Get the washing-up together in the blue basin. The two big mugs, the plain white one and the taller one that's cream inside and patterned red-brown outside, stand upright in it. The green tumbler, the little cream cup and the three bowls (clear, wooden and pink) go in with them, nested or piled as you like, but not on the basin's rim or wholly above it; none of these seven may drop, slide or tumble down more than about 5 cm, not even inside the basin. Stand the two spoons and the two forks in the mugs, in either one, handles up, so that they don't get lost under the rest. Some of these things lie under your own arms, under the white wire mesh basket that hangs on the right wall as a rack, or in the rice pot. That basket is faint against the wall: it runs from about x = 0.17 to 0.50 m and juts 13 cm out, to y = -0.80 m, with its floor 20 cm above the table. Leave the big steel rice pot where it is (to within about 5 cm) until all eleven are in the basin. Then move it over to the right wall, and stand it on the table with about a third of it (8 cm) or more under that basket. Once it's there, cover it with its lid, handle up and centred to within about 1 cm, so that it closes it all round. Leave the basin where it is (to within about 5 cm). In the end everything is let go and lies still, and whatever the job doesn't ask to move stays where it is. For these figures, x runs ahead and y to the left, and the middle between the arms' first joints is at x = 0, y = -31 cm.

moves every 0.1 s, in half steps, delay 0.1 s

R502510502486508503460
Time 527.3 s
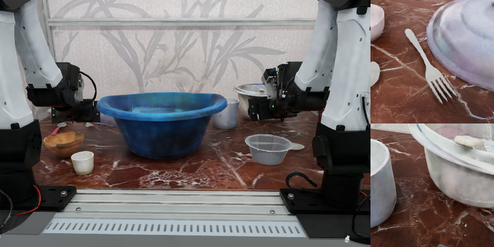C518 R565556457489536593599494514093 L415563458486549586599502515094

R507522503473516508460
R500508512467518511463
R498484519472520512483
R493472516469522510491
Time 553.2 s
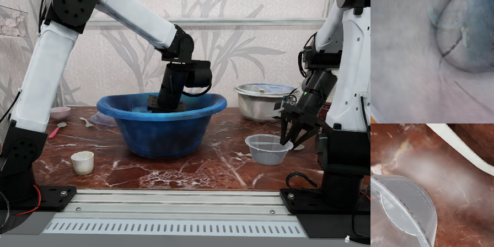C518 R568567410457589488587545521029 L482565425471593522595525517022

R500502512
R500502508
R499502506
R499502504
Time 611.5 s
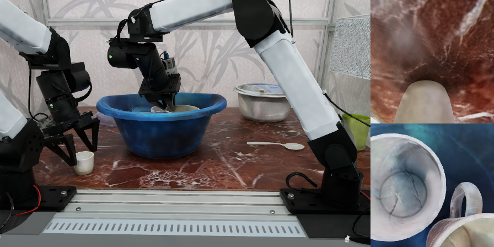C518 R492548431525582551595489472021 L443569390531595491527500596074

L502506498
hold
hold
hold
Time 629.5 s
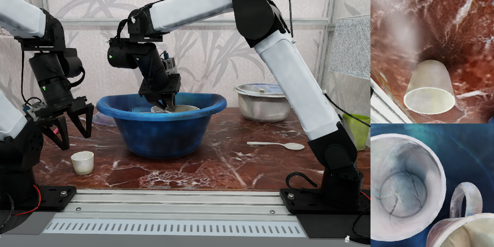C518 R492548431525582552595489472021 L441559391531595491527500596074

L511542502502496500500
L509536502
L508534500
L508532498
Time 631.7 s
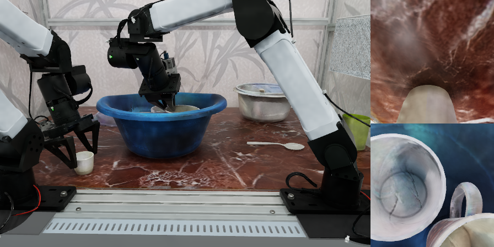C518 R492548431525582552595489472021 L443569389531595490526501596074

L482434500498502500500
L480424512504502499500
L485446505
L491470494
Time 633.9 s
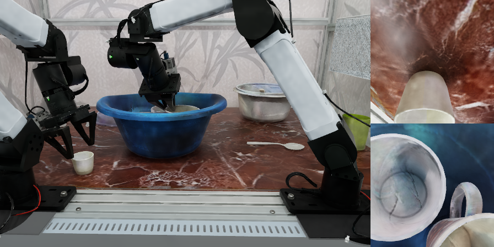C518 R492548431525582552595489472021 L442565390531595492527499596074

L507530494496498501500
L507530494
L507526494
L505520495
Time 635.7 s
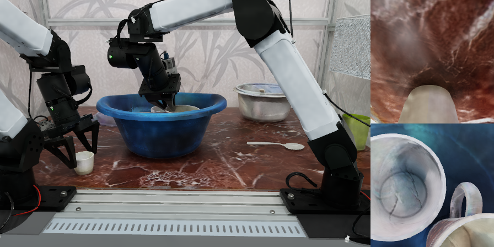C518 R492548431525582552595489472021 L443568389530595489526503596074

L480424510504500499500
L486446503
L491470494
L496486489496506501500
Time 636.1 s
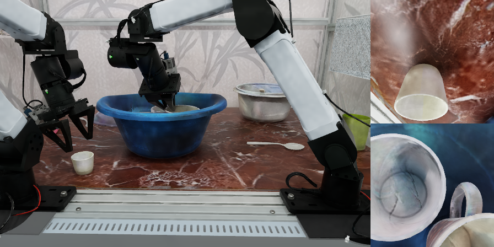C518 R492548431525582552595489472021 L441560391531595492525501597074

L497488495
L498488498
L498488502
L498490502
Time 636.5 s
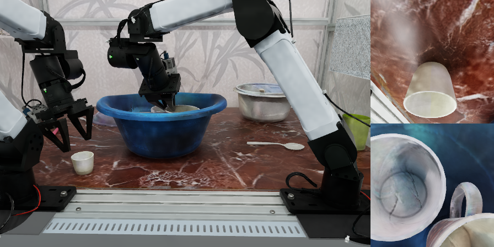C518 R492548431525582552595489472021 L441559390531595490526502597075

L498494502
hold
hold
hold
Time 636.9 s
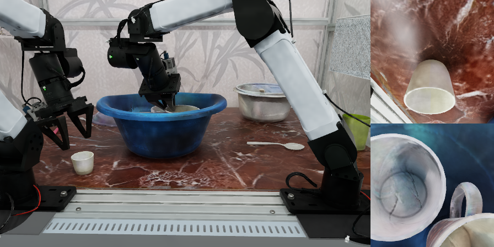C518 R492548431525582552595489472021 L440559390531595490527502596075

hold
L505518503502498500500
L509532504
L513542503504496499500
L513542502
L511536502
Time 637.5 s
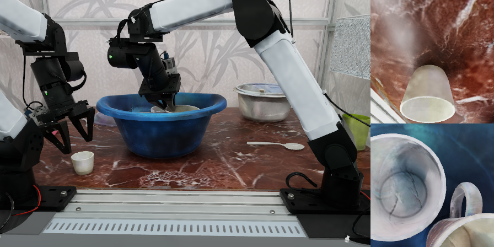C518 R492548431525582552595489472021 L441562390531595490527501596075

L509530502502496500500
L508530500
L507530496
L507530494498498500500
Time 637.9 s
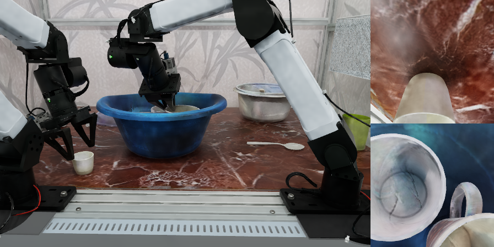C518 R492548431525582552595489472021 L442566390531595491527500596075

L507528494
L507524494
L505518495
L503514495
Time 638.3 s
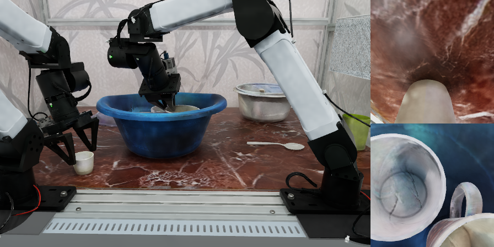C518 R492548431525582552595489472021 L443568390531595491527500596075

L501512496
L501512496
L501512494
L501510496
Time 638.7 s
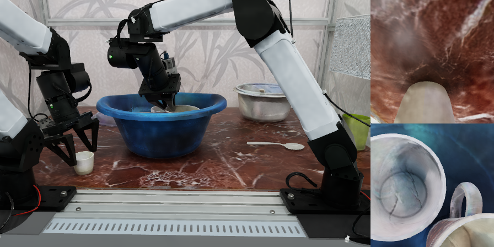C518 R492548431525582552595489472021 L443569390531595491526501596075

L502506498
hold
hold
hold
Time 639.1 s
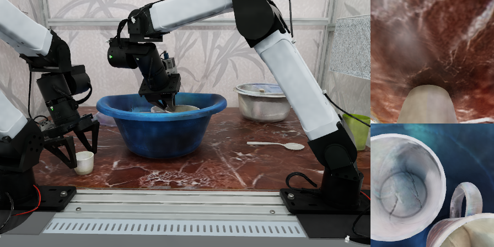C518 R492548431525582552595489472021 L443569390531595491526501597075

hold
L493478495498504500500
L484454493496504501500
L482434502
L480424510502502500500
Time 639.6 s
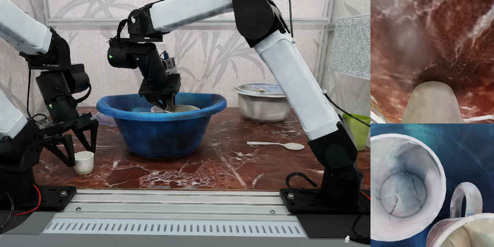C518 R492548431525582552595489472021 L442565390531595490525502597075

L486446503
L490470492
L496486489
L497488495
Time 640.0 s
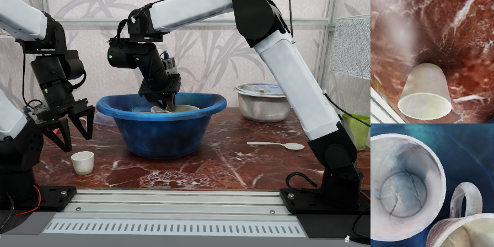C518 R492548431525582552595489472021 L441560390531595490525502597075

L498488498
L498488500
L498490502
L498492502
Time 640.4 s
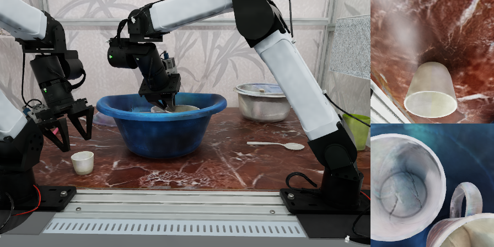C518 R492548431525582552595489472021 L440559390531595489526502596075

L498496502
hold
hold
hold
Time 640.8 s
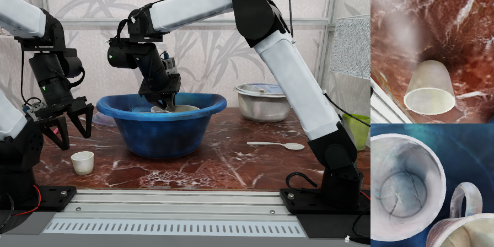C518 R492548431525582552595489472021 L440559390531595490527502596075

hold
L507518503502498500500
L511530504
L513542503
L511542502502496500500
L511538502
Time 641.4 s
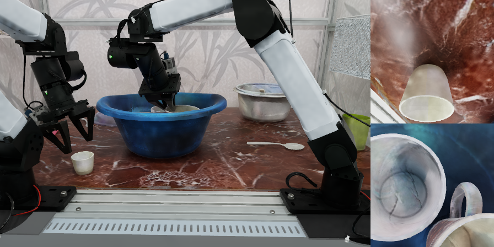C518 R492548431525582552595489472021 L441562390531595491527500596075

L508532500
L508530498498498500500
L507530496
L507530494
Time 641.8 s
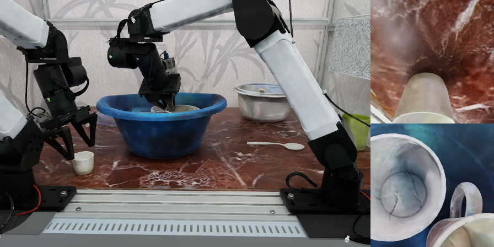C518 R492548431525582552595489472021 L442565391531595492527499596075

L507530493
L507526493
L505522495
L503518495
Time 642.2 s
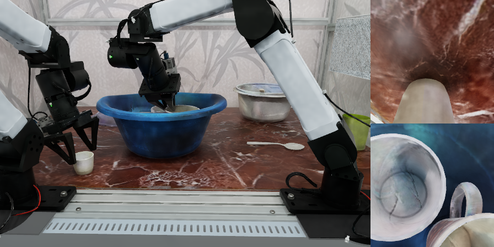C518 R492548431525582552595489472021 L443568390531595492527499596075

L501514494
L500514492
L500514492
L501512494
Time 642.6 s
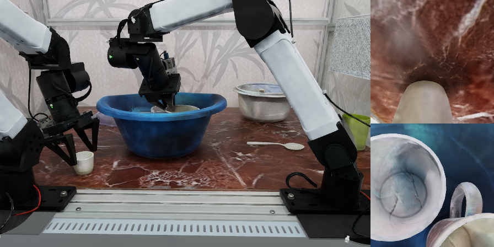C518 R492548431525582552595489472021 L443569390531595491527500596075

L502506498
hold
hold
hold
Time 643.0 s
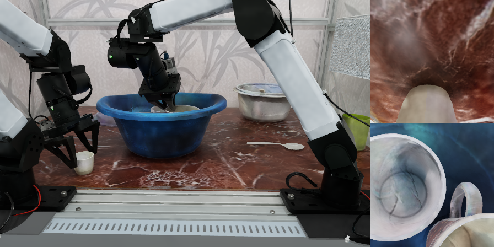C518 R492548431525582552595489472021 L443569390531595491526500597075

hold
L491478496498502500500
L484454493496504501500
L482434500498504500500
L482424510502502500500
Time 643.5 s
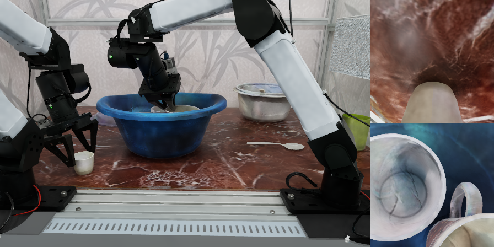C518 R492548431525582552595489472021 L442565390531595490525502597075

L486446503
L491470494
L494486489
L495488495
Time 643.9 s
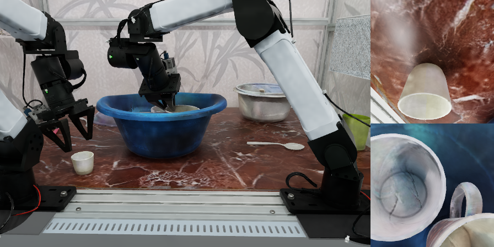C518 R492548431525582552595489472021 L441560390531595490525502597075

L496488499
L496488501
L498488502
L500492502
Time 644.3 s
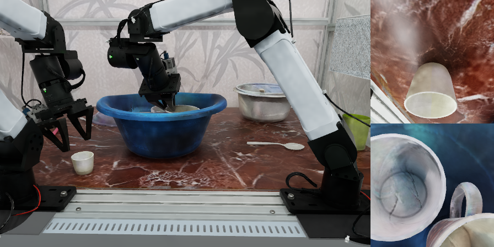C518 R492548431525582552595489472021 L440559390531595489526502597075

L500496502
hold
hold
hold
